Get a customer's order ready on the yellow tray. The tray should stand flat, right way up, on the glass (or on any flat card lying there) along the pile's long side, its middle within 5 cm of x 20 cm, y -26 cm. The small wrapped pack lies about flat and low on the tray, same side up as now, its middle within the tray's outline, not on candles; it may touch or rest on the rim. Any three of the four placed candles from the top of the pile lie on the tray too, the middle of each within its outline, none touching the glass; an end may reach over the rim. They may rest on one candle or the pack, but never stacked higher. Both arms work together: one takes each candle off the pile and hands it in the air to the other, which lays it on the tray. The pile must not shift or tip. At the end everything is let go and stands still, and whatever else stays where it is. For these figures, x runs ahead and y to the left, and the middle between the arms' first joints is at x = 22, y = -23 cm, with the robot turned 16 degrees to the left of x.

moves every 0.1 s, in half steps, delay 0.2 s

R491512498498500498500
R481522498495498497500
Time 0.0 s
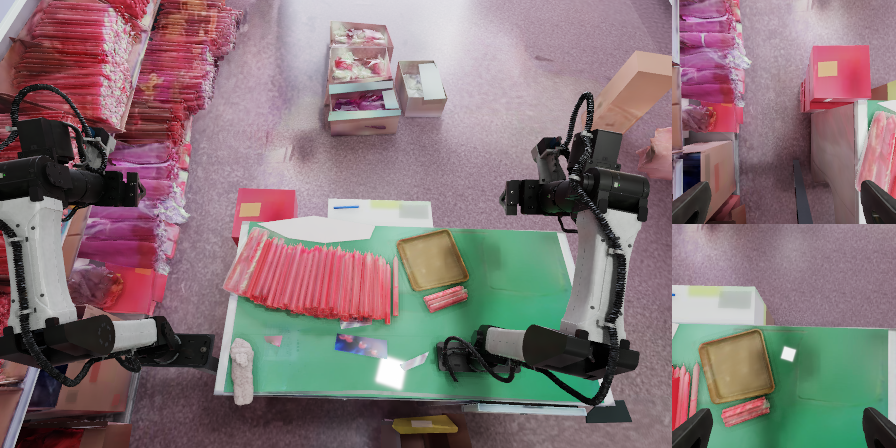C563 R604668349499588547600501500094 L389667354499588548600502498094

R464544494490496494490
R453554490490498492490
R440570487487498488485
R433578486486500485490
R427590485486502483483
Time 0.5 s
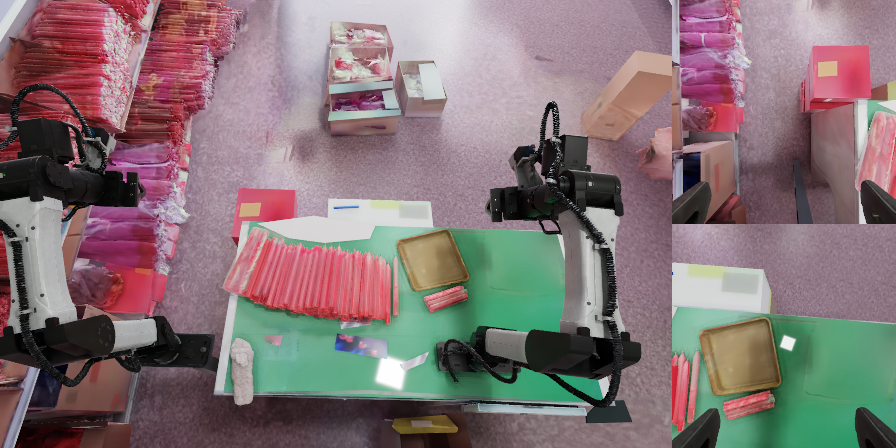C563 R593681348499593536600498508078 L389667354499588548600502498094

R426596488484504481488
R428600489484506481483
R427604495484506481489
R425612496481506480483
R423614494479504480488
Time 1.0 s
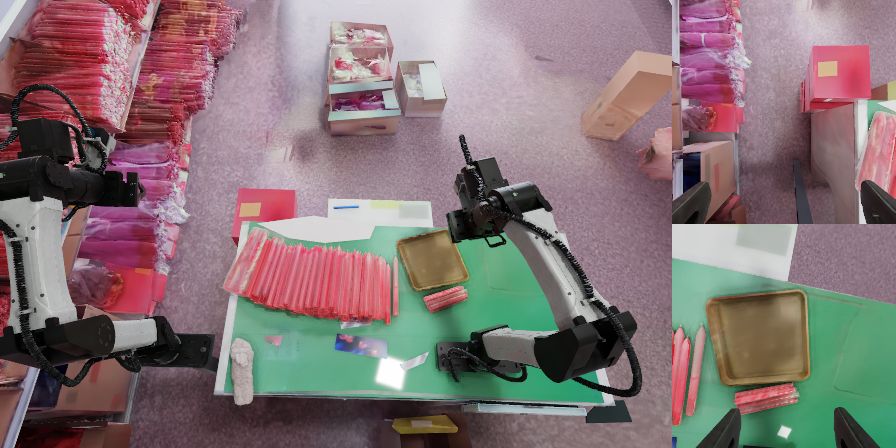C563 R574702344506597521598490518050 L389667354499588548600502498094

R427606493482504481485
R431600493484504481491
R445584492486506485489
R455572491486506485493
R474548493491506488494
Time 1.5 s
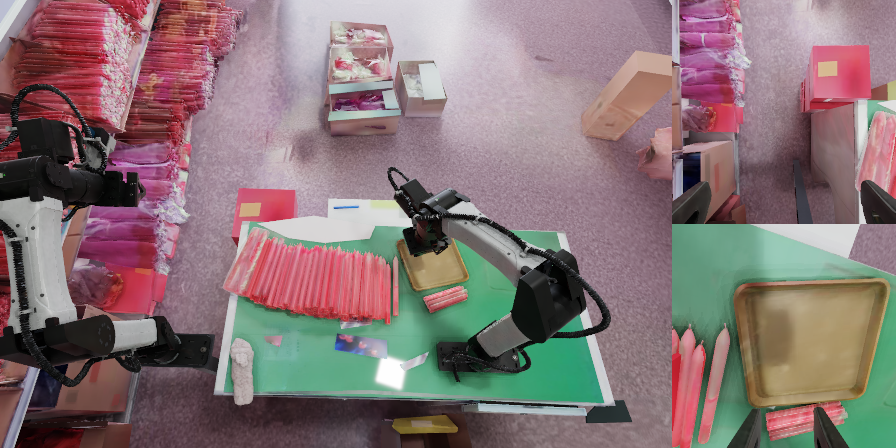C563 R557722343514599509596484524030 L389667354499588548600502498094

R483532496494504491500
R492510500499504494500
R498500500499504494500
R502496498499504494500
R502496498499504494500
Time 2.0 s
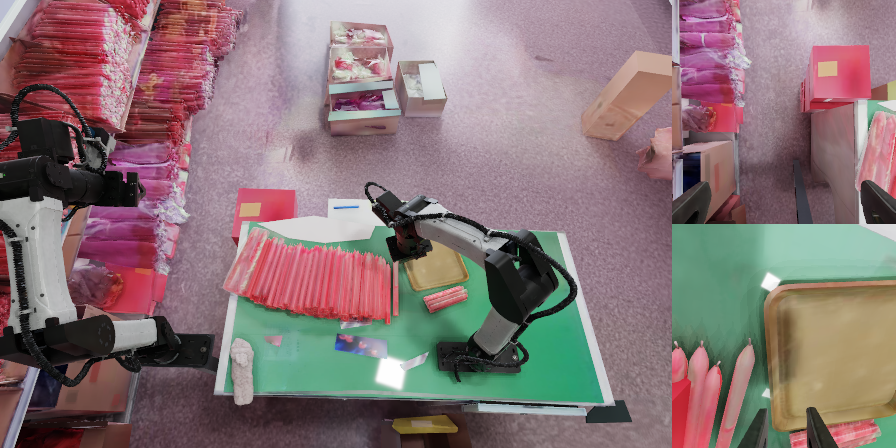C563 R553730342518598505595482524024 L389667354499588548600502498094

R503494497499502494500
R503494497499502494500
R505496497499502494500
R509498494496502493500
R510498492496500493500
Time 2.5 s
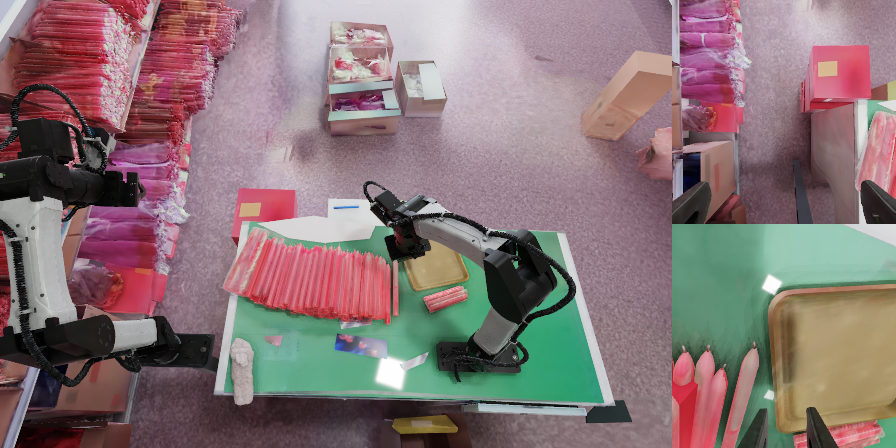C563 R552729343517598506596482522024 L389667354499588548600502498094

R508498492497500495500
R507498494
R503498497
hold
hold
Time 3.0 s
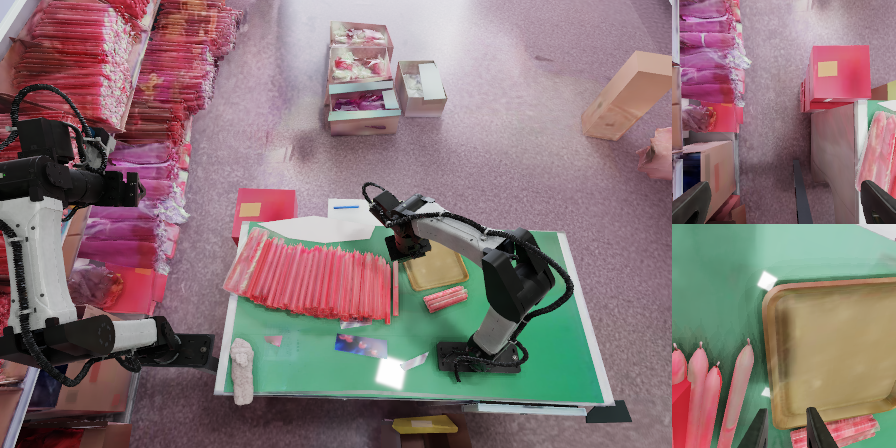C563 R553729342520598504595479522024 L389667354499588548600502498094

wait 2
R500514492
R502528483
R505548474
R506560470
R500554482
R495546495506502507500
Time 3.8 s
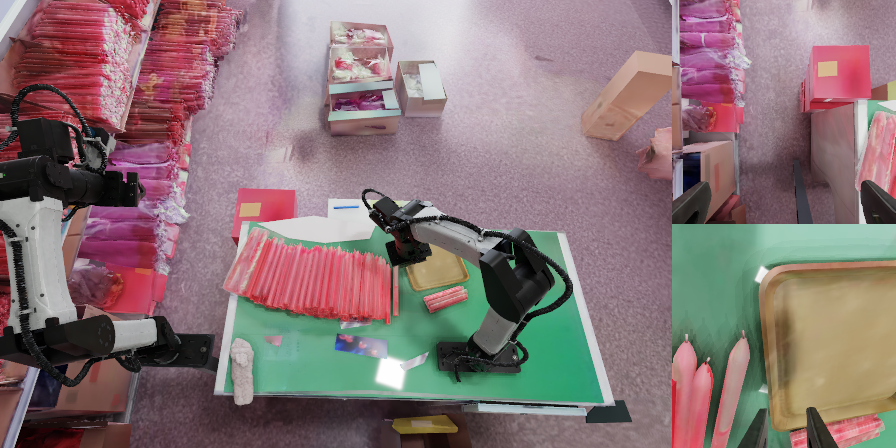C563 R555736337523597501594477524024 L389667354499588548600502498094

R491542504508502507500
R493542504505502505500
R494536499
R498528498
R498520498
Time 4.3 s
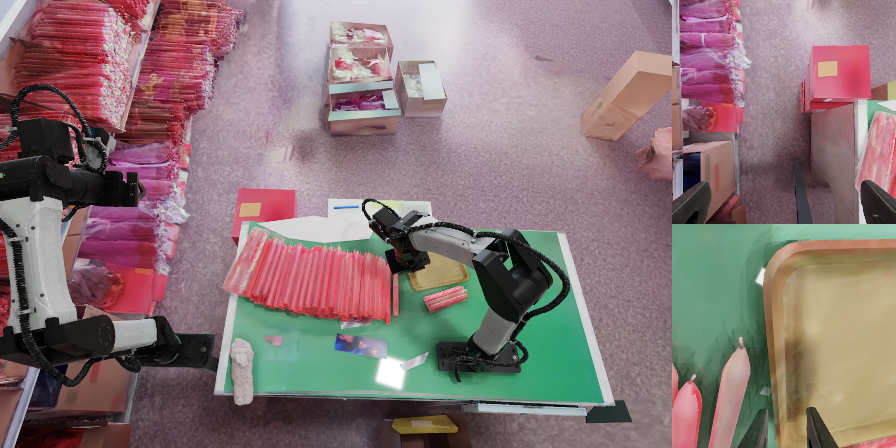C563 R554740337522598503595478522024 L389667354499588548600502498094

R499516496
R501516494500500502494
R503516493500500502494
R501514496500500502488
R498506498500500502490
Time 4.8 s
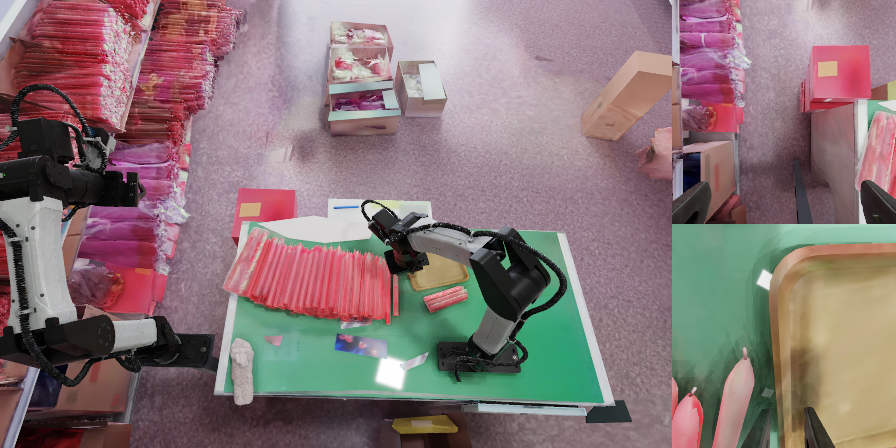C563 R554742336521598504595479522016 L389667354499588548600502498094

R498504500500500502492
R498502498498500500494
R498502498498500500495
R498502498498500502495
R497496497499502496504
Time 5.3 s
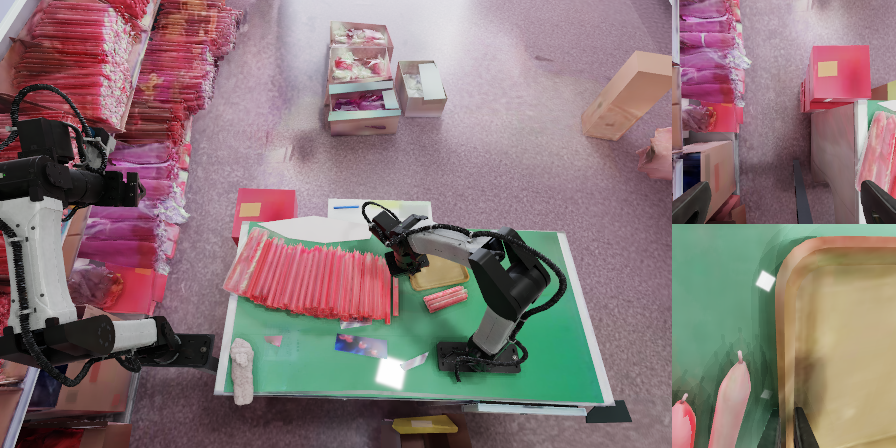C563 R555742337521598505595478522008 L389667354499588548600502498094

R497490497502502489500
R498476498505502474500
R498462498506502464500
R502446502510502453500
R513432501512504444500
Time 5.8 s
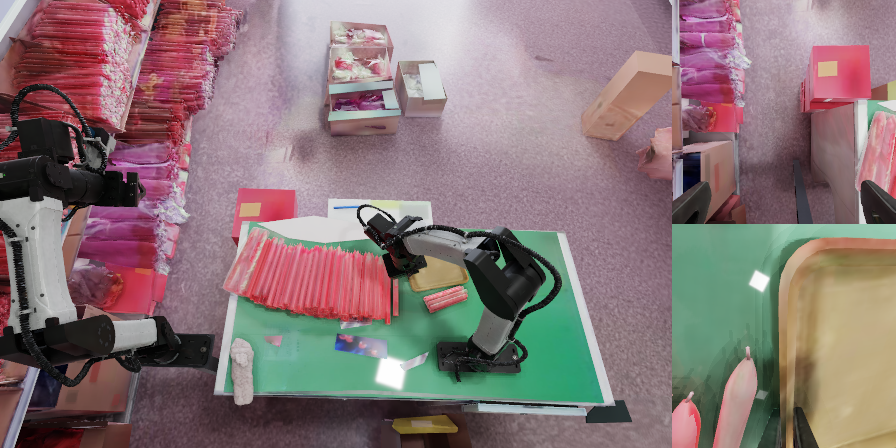C563 R552742336529596507593471523008 L389667354499588548600502498094

R523426501512504444500
R531426499511504446504
R538426498507504458500
R539428500503502469500
R537440500503500477500
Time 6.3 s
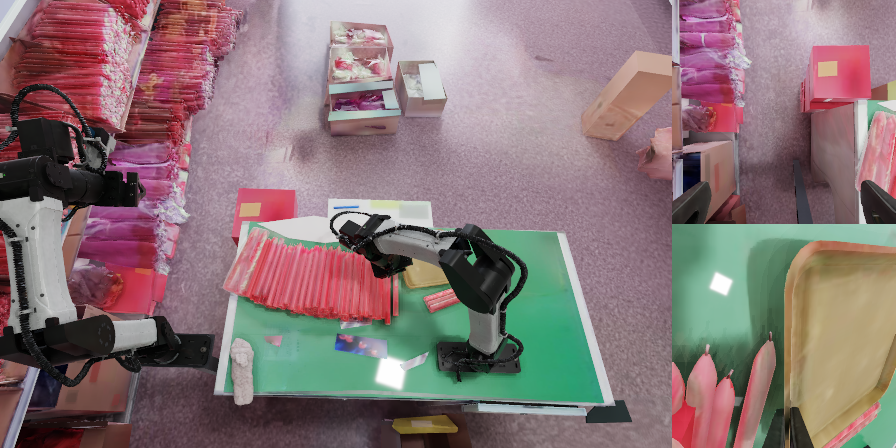C563 R550734336550586512584449518004 L389667354499588548600502498094

R531452501502498481504
R527458502502498483500
R523460503503498485500
R521462504503498487500
R520462506503498487500
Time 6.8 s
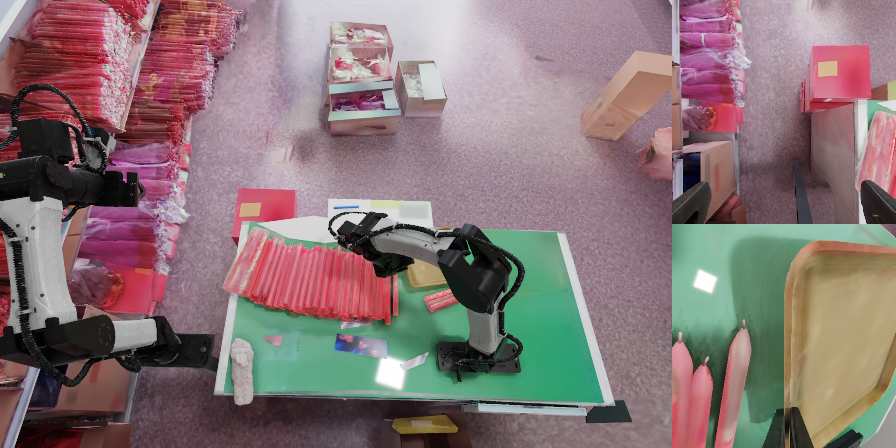C563 R551732336554584511582445518004 L389667354499588548600502498094

R519466504502498489500
R516474500500498492500
R514482497499498494500
R507488496
R502490500
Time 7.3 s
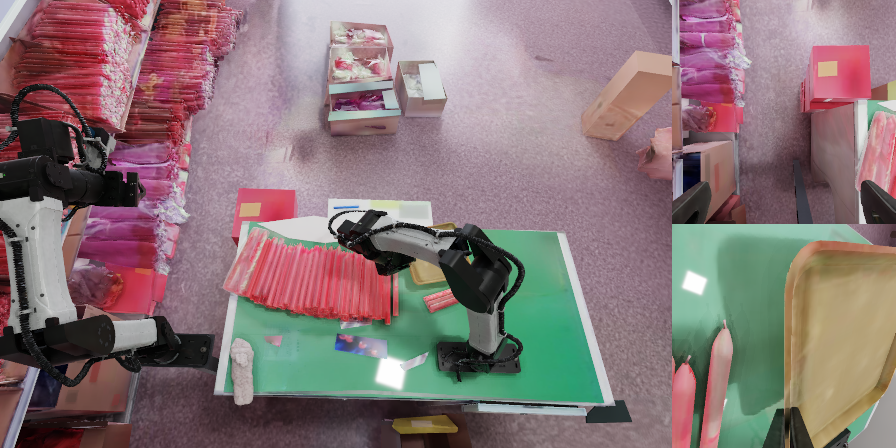C563 R554728337558580512578440519004 L389667354499588548600502498094

R500494500
R498496500
hold
hold
hold
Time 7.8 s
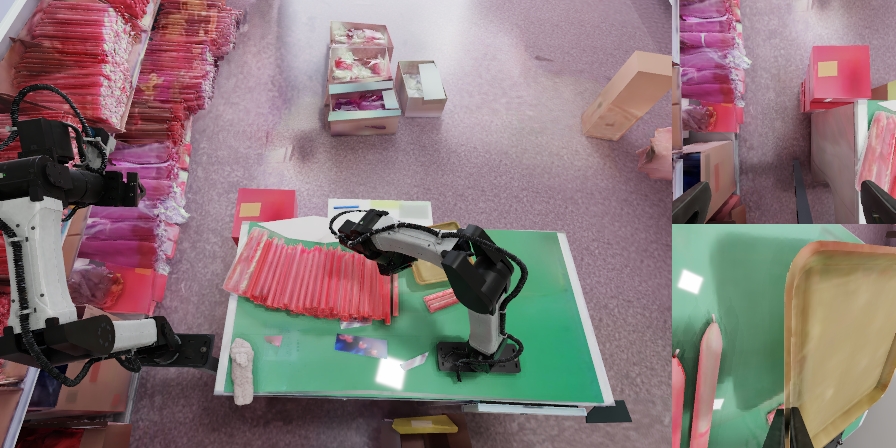C563 R554727336558580513578441518004 L389667354499588548600502498094

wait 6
R495502487500492500500
R493500475500486500500
R491496451500472500500
R487494433500460500500
R482492410500444502500
R478490398502434502500
R476490389502428502500
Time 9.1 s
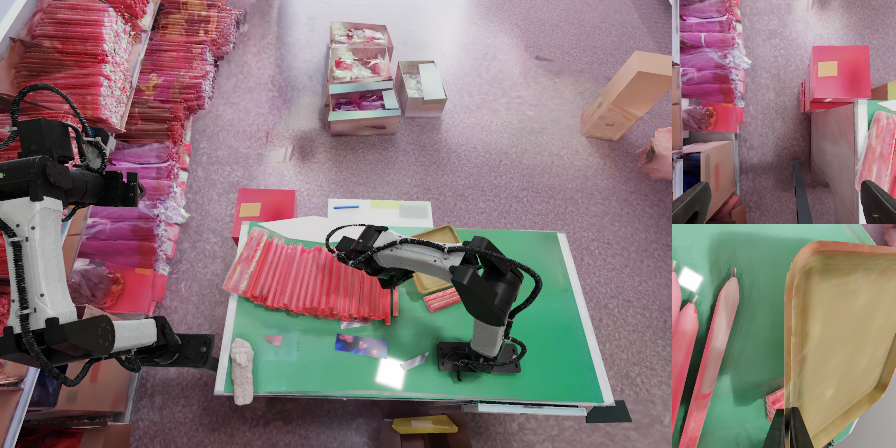C563 R551724323553581526571441538004 L389667354499588548600502498094

R475490387502426502500
R475494387502426500500
R475496387502426500500
R474498383503434497500
R475500376503440497500
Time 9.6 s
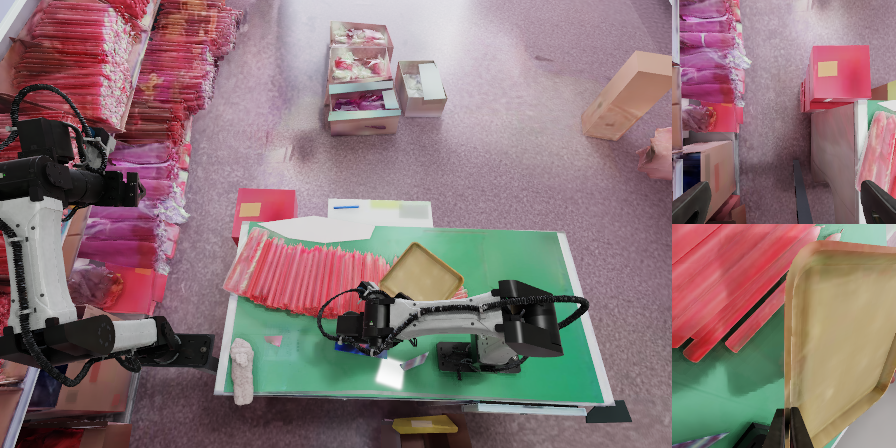C563 R544721296529582549542443570004 L389667354499588548600502498094

R471502369503454495500
R465504360503468495500
R454514356503476495500
R456524354503480493500
R444536385503486493500
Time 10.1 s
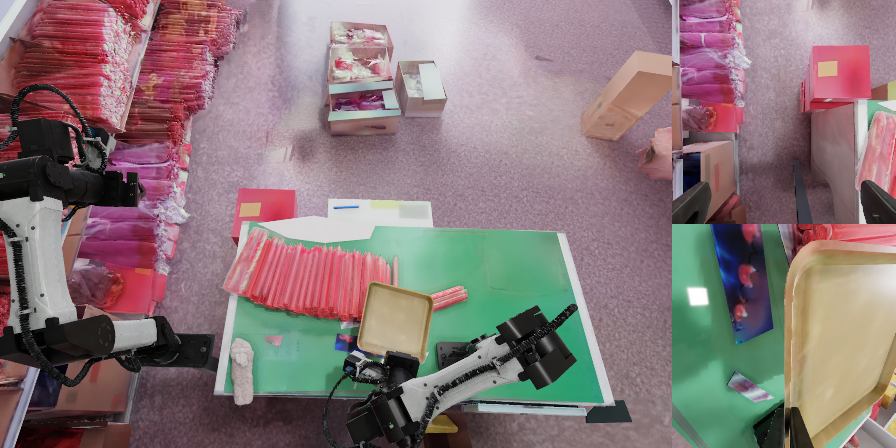C563 R534720267506582558513442581004 L389667354499588548600502498094

R430546413502492491500
R414558455504500491500
R404564484504504491500
R411566507506504489500
R420564517506502490500
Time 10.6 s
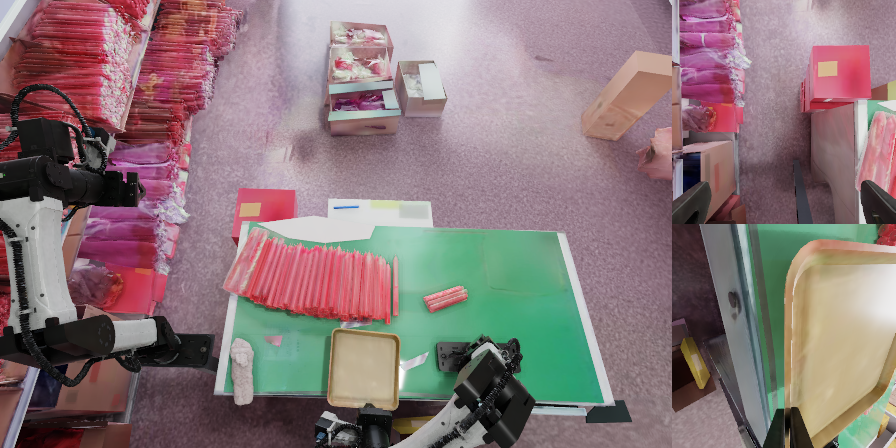C563 R518727250501582557508443582004 L389667354499588548600502498094

R443558521507498492500
R463556518505496495500
R477556517505496497500
R479558517
R486560519
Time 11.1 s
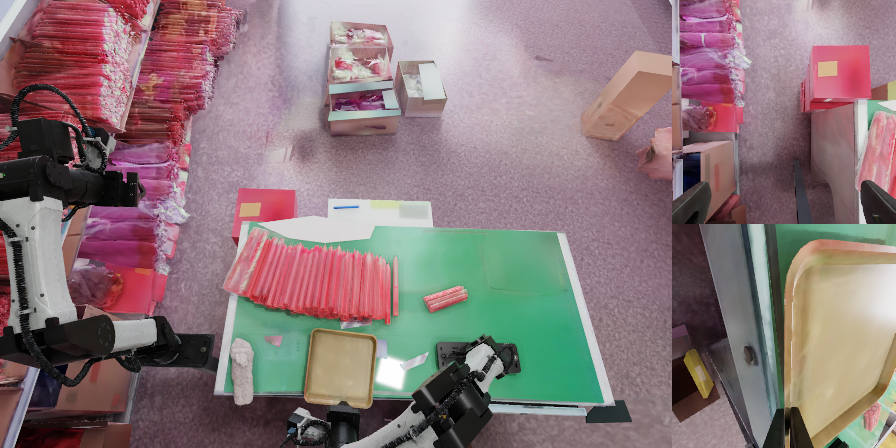C563 R507734253504582557507443582004 L389667354499588548600502498094

R493562522505500497500
R498556521505500495500
R500548516505502495500
R501542514505502495500
R503538514507502494500
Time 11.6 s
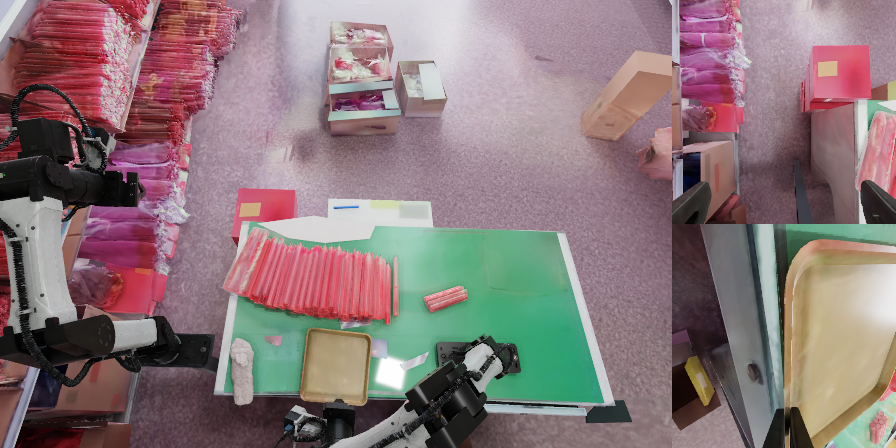C563 R505738254503582557507443582004 L389667354499588548600502498094

R503538514507500494500
R503538514507500494500
R503532512505500495500
R502518508
R500508502
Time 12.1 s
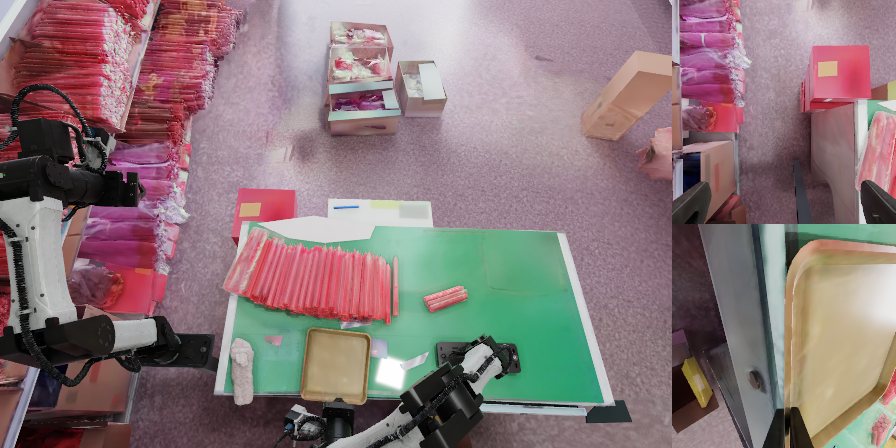C563 R506742255504581559506441580004 L389667354499588548600502498094

R500508502
R502506500
R502506500
R502506500
R502506500
R502506500
R502506500
R502506500
R502506500
R502506498498502498514
R502506498498502498510
R502504498498502498505
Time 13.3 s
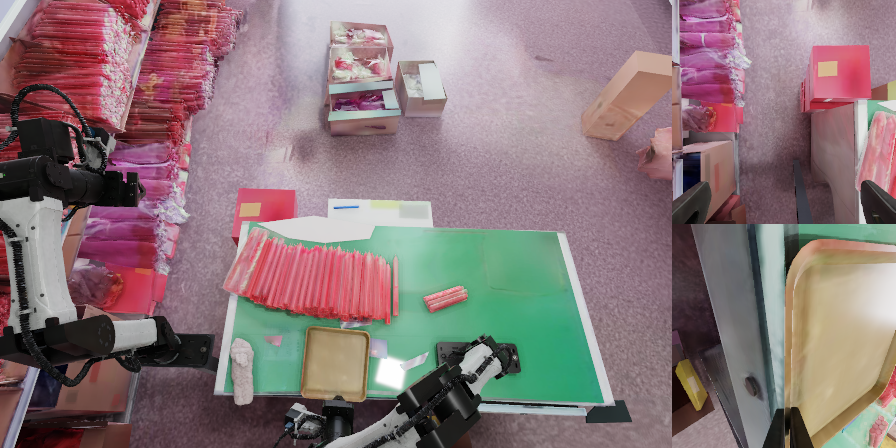C563 R506742256504580560505440580008 L389667354499588548600502498094

R500492492
R500492492
R500494492
R500494492
R500480482
R498468474
R499452466
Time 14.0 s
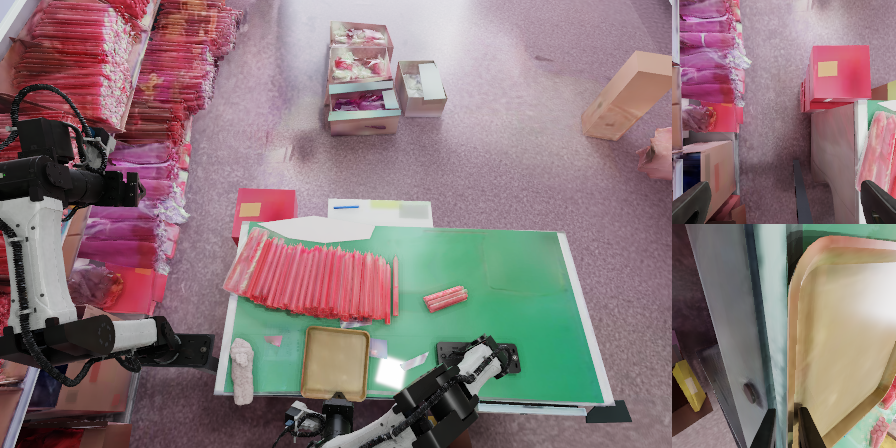C563 R506743257505580560505440580014 L389667354499588548600502498094

R503440465
R529434475502496500504
R555432488500494500500
R586428520493490504509
R599410542482486512507
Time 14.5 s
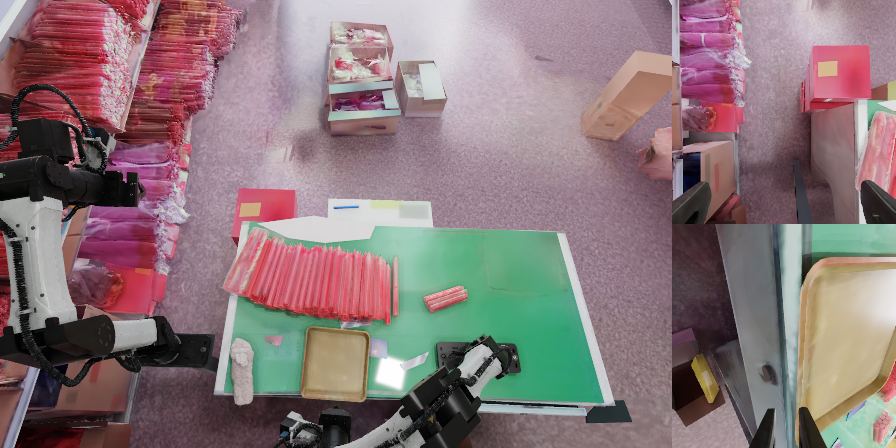C563 R509738251506582556503443582019 L389667354499588548600502498094

R591416572474482520510
R573438591469478525507
R563464609469476525510
R555478621470476523507
R550482618470472523509
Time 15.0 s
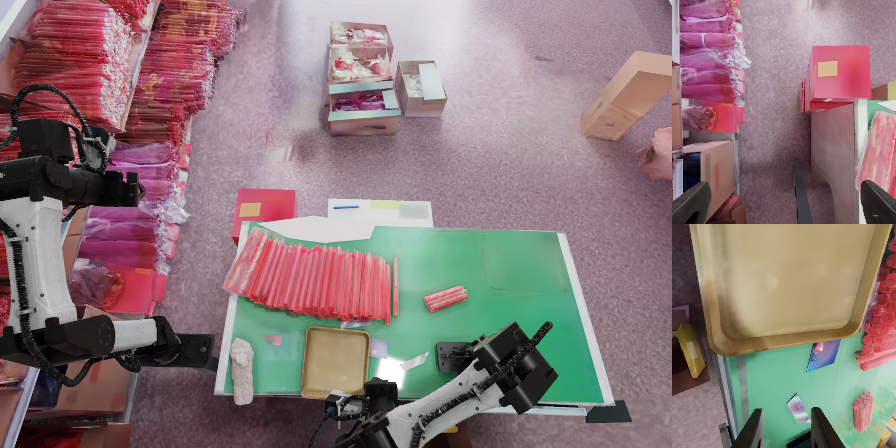C563 R533726271498590543499457590035 L389667354499588548600502498094

R547480615471468525506
R547484611473464524509
R546486607476460522507
R547492602478454519509
R546496598478448519506
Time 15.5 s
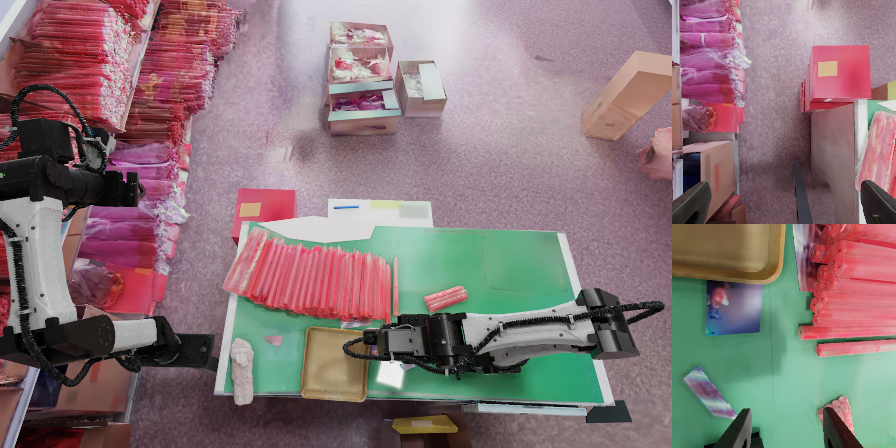C563 R548724295488596525501475597048 L389667354499588548600502498094

R554500587478444523509
R559500575481440527507
R569502553483438526509
R574500539486440528506
R568492520491444526506
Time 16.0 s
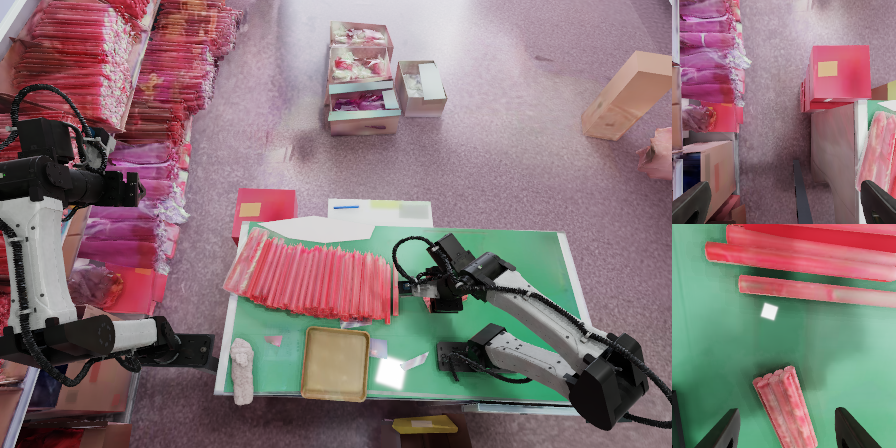C563 R569728316479598501493497600063 L389667354499588548600502498094

R562488511495450524500
R543488499498458519500
R528488496499466515500
R509484494503474512500
R499482496504482507500
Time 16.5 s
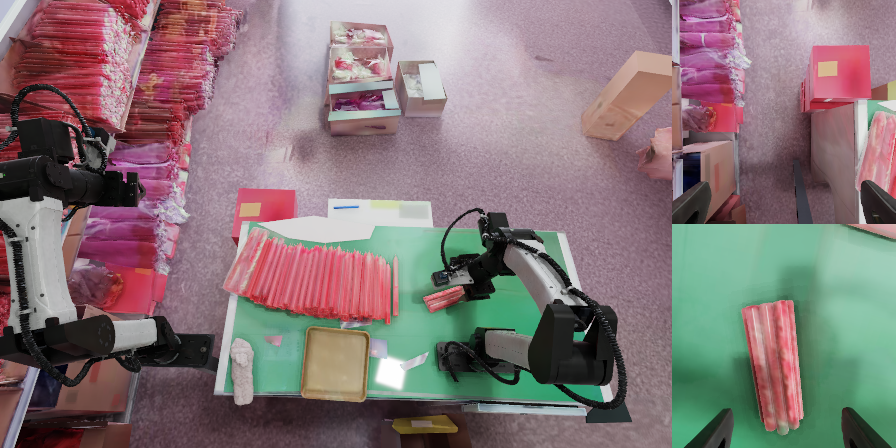C563 R582730319471595490476503597068 L389667354499588548600502498094

R493482497503490505500
R493484497501494506500
R493484497501496506500
R493484497
R496486499
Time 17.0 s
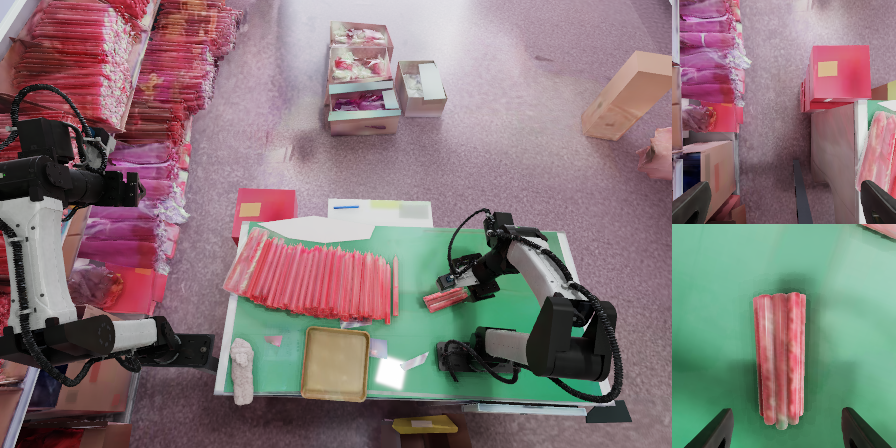C563 R583729319470595489468501595068 L389667354499588548600502498094

R498490498
R498494498
hold
hold
hold
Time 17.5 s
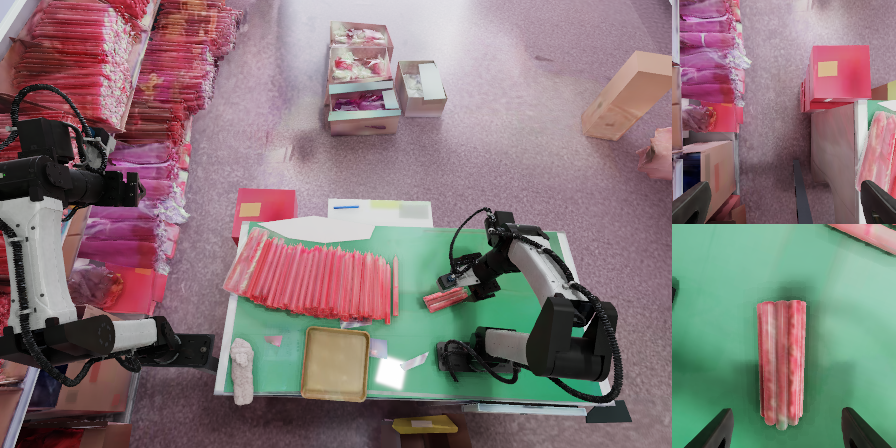C563 R582728318468594488468501595068 L389667354499588548600502498094

hold
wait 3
R493516495
R486530491
R481548486500502498500
R476562485
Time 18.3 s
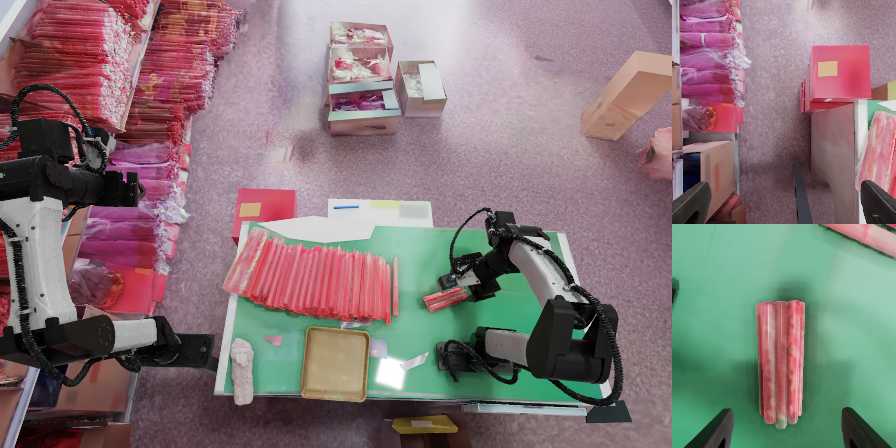C563 R582728318468594489468501595068 L389667354499588548600502498094

R483562496
R489556505506506499500
R492552512506506501500
R494550510
R495540507
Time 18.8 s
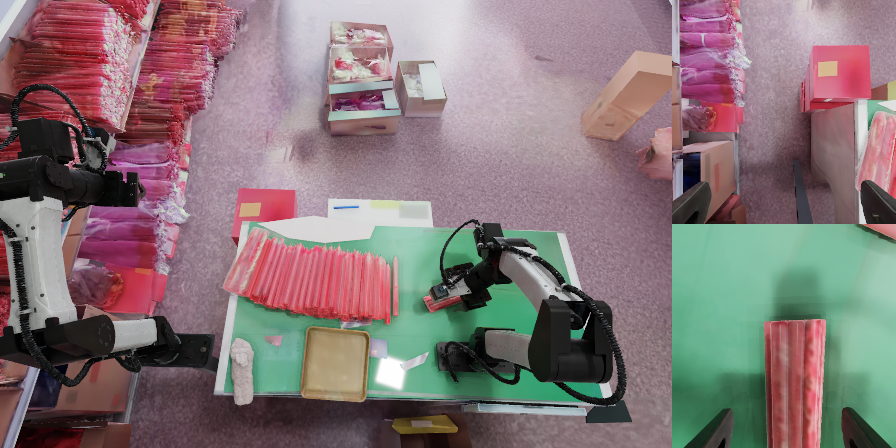C563 R579737315469594488468501595068 L389667354499588548600502498094

R495528505
R495520505500502500494
R496518501498502500494
R495516497498502498491
R495516497498502500494
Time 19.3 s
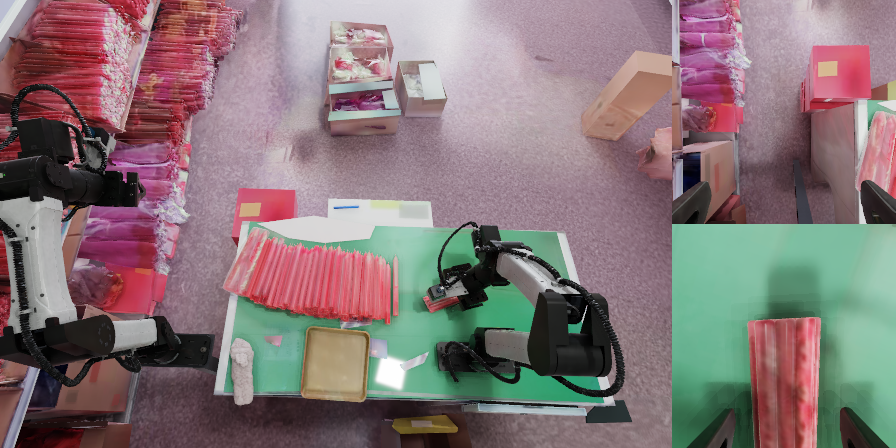C563 R579740316468594490469500595061 L389667354499588548600502498094

R497514495
R499510496
hold
hold
R500500500500500500494
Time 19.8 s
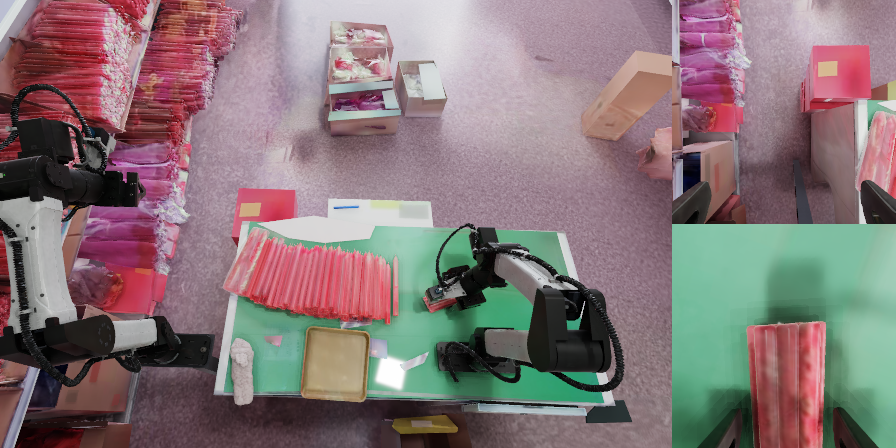C563 R578742316468594490470500595057 L389667354499588548600502498094

R500500498498498500494
R500500498498498500488
R500500498498498500488
R500498500500498500488
R500498500500498500488
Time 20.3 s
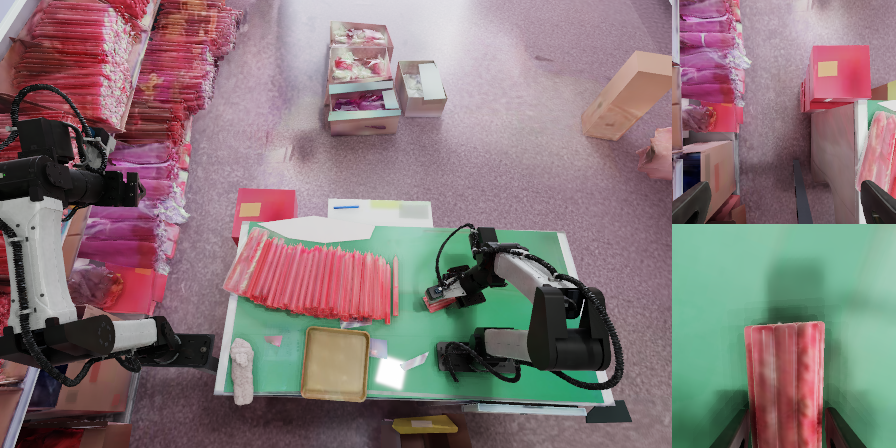C563 R578742316468594489470501595040 L389667354499588548600502498094

R500498500500498500488
R500498500500500500494
R500498500500500500494
R504488499500500500494
R508476498500500500504
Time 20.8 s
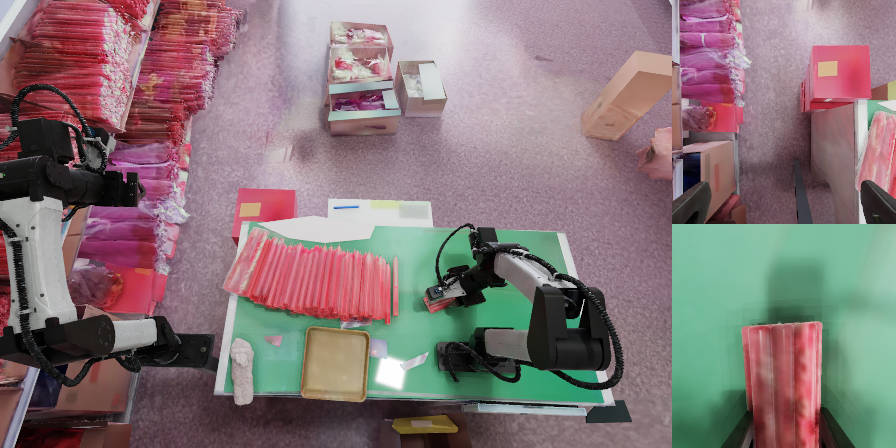C563 R578742316468594489470501595038 L389667354499588548600502498094

R512462497
R515450501
R515438503
R514430499
R513438493
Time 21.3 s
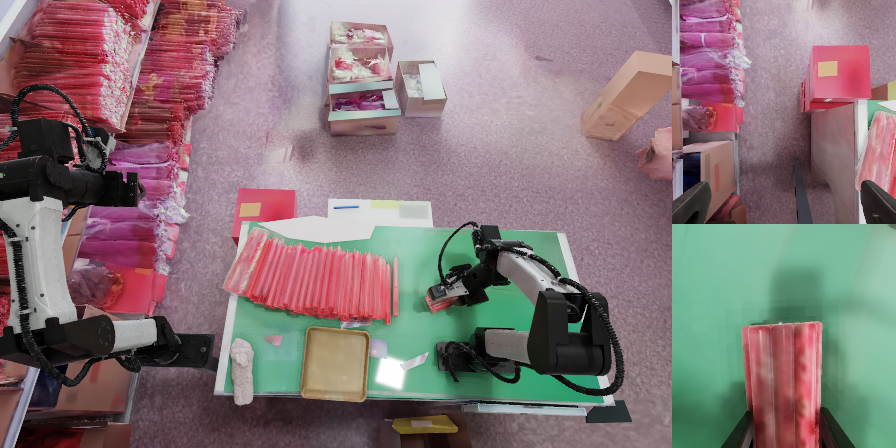C563 R579737316468594489470500595038 L389667354499588548600502498094

R512446489
R510466488
R508478490
R507484494
R508484498
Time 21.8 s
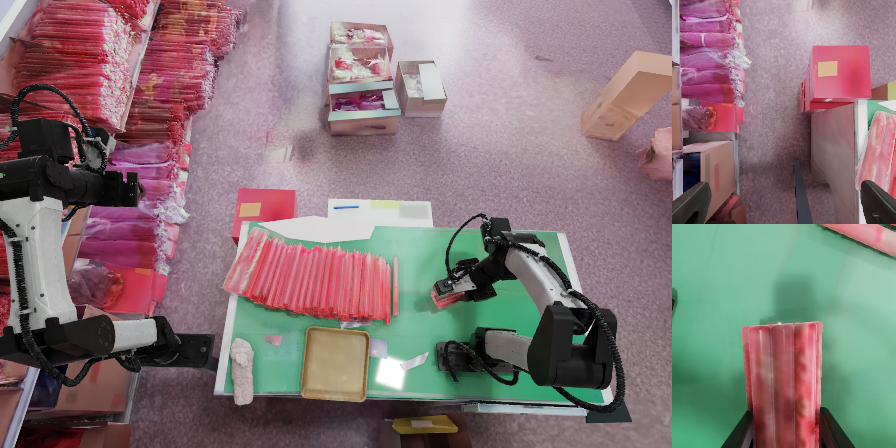C563 R580730315467594488469502595038 L389667354499588548600502498094

R507486503
R507486503
R507488505
R506492501
R504498499
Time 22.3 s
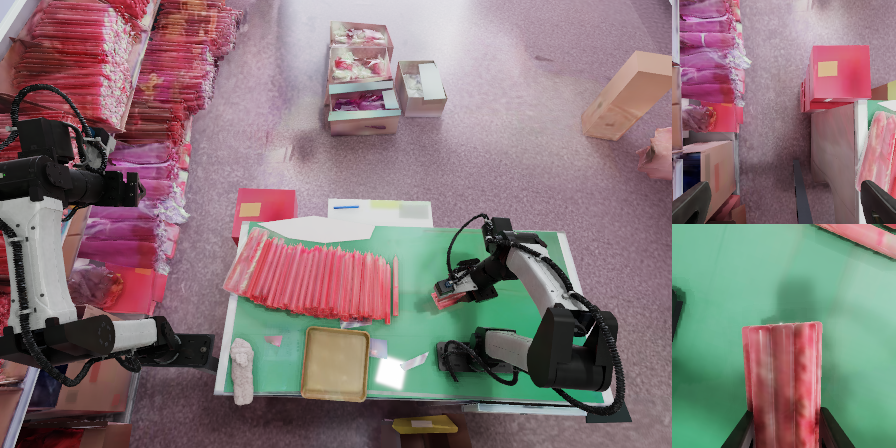C563 R581729315467594489469501595038 L389667354499588548600502498094

hold
hold
hold
R487500495500492498500 L514506497498500500460
R473500488500484498500 L529514494496500499460
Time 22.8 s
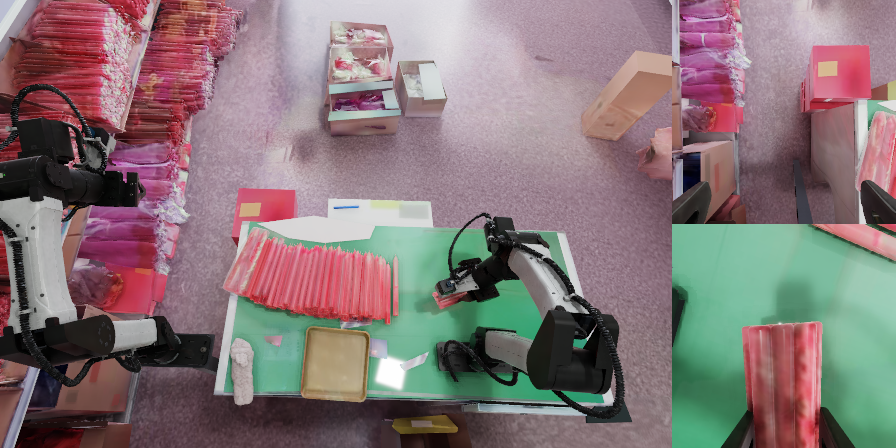C563 R581728315467594489469501595038 L389667354499588548600502498094

R443500474500472498500 L557528488492500500460
R420498462500464498500 L575538479490500500460
R392500446498454498500 L598544472490496500471
R375504435498450498500 L610546468492492500490
R366506429498448498500 L618550470492488500500
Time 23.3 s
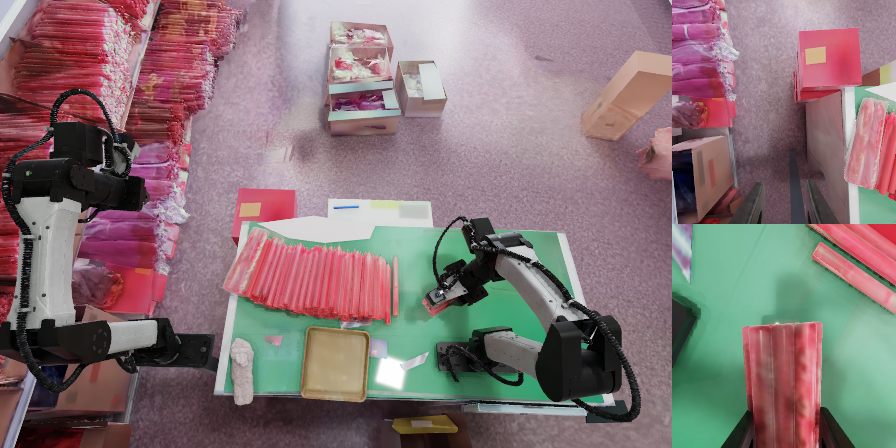C563 R569727310472594482445499584038 L402674351503592540600501491017

R358506433500448500500 L621554474492484500500
R353506434500450502500 L622556477492482500500
R348508431501450506500 L625564483488480501500
R352512422502448508500 L628572486486480501500
R352514414500446508500 L630572486486482501500
